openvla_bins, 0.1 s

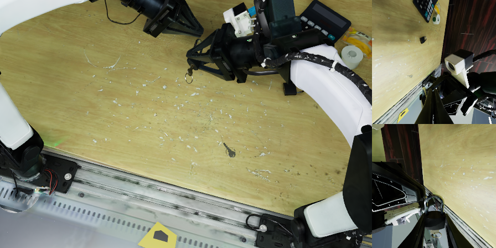R 22 -126 793, -82 2 58, 51 50 70, 32. L 20 -184 800, 82 42 38, 52 -28 -81, 0. Camera 854, 0 -44 -90

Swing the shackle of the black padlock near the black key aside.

128 128 128 127 128 128 0 129 129 130 128 128 128 0
